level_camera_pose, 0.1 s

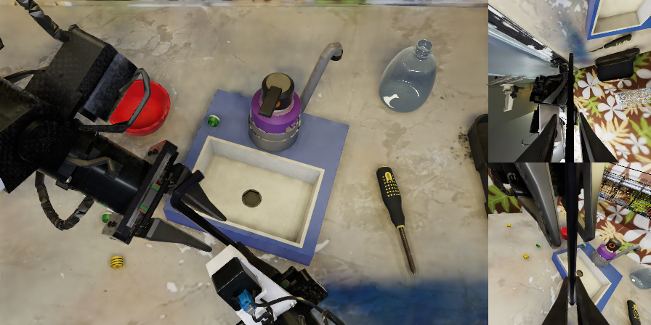R -2 523 164, -49 26 83, 77 -33 55, 10. L -37 462 173, 80 53 -29, 42 -14 89, 30. Camera 696, 0 88 48, 100 0 0
R499631291451526583577467555010 L491615293580553471542486589030

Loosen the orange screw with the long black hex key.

R499631291451526583577467555000 L491616294579554472542485589030
